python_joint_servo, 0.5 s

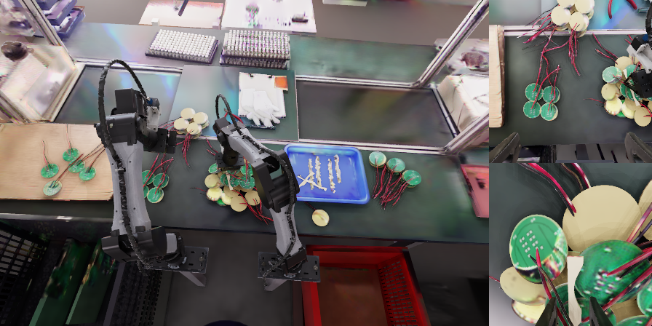R joints 33 120 94 -62 -9 17, 327 51 51, -5 15 -99, 29 -95 -15, 30. L joints 14 77 98 -85 6 12, 270 242 301, 46 -1 -89, 0 -100 1, 93. Camera -160 -32 964, 50 2 -87, 7 -100 2
right.servo_j([0.579, 2.093, 1.641, -1.080, -0.152, 0.292])
right.gripper.move(0.030)
left.servo_j([0.241, 1.336, 1.712, -1.482, 0.113, 0.215])
left.gripper.move(0.093)

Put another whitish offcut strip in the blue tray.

right.servo_j([0.614, 2.130, 1.679, -1.112, -0.065, 0.320])
